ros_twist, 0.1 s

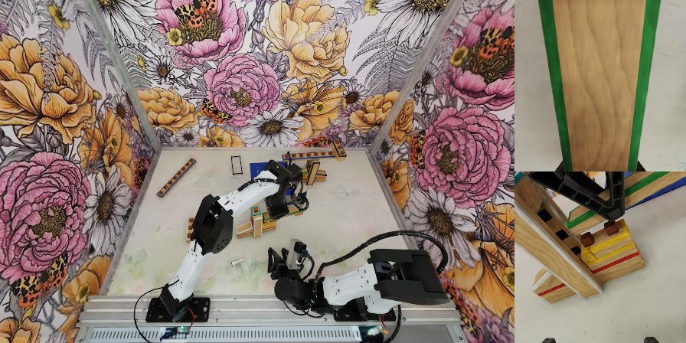R 166 -26 77, 90 33 -29, 16 -86 -48, 54. L 301 -25 97, 0 -3 -100, -97 -24 1, 31. Camera -124 54 866, 64 -1 -77, -1 -100 1

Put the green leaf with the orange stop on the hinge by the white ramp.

right_twist: {linear: {x: -0.001, y: -0.003, z: 0.001}, angular: {x: 0.00, y: 0.00, z: 0.00}}
right_gripper: {position: 0.054}
left_twist: {linear: {x: 0.000, y: 0.000, z: 0.000}, angular: {x: -0.02, y: -0.04, z: 0.00}}
left_gripper: {position: 0.000}
